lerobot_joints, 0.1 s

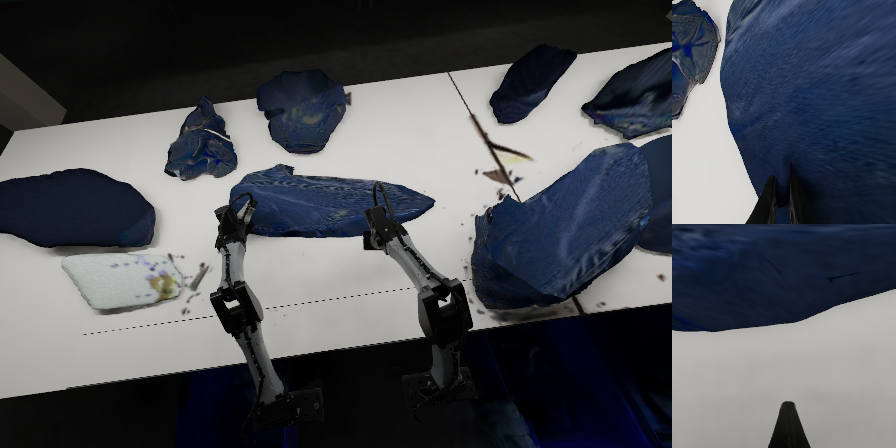R joints 14 123 96 -44 1 21, 477 -118 65, 33 6 -94, -11 -99 -11, 0. L joints 14 154 131 -16 3 53, 675 386 42, 76 13 -64, -38 -70 -60, 12. Camera 119 14 967, 45 -1 -89, -13 -99 -6
{"right_j1.pos": 13.6, "right_j2.pos": 122.8, "right_j3.pos": 96.1, "right_j4.pos": -43.6, "right_j5.pos": 0.8, "right_j6.pos": 21.0, "right_grip.pos": 0, "left_j1.pos": 13.8, "left_j2.pos": 154.4, "left_j3.pos": 130.6, "left_j4.pos": -16.2, "left_j5.pos": 2.9, "left_j6.pos": 53.5, "left_grip.pos": 13}

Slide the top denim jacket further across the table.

{"right_j1.pos": 14.6, "right_j2.pos": 127.9, "right_j3.pos": 97.6, "right_j4.pos": -38.5, "right_j5.pos": 0.8, "right_j6.pos": 20.9, "right_grip.pos": 0, "left_j1.pos": 13.8, "left_j2.pos": 154.4, "left_j3.pos": 130.6, "left_j4.pos": -16.2, "left_j5.pos": 2.9, "left_j6.pos": 53.5, "left_grip.pos": 0}
